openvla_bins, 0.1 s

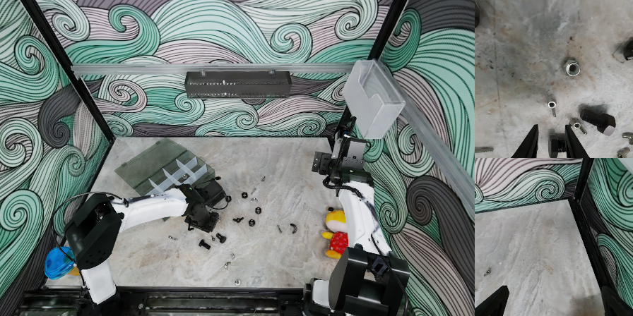R 325 12 799, 16 -17 97, 98 15 -14, 92. L -115 248 859, 7 54 84, 93 26 -25, 27. Camera 866, -1 -64 -76

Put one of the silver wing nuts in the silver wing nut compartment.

128 128 128 128 128 128 255 128 128 128 128 128 128 75
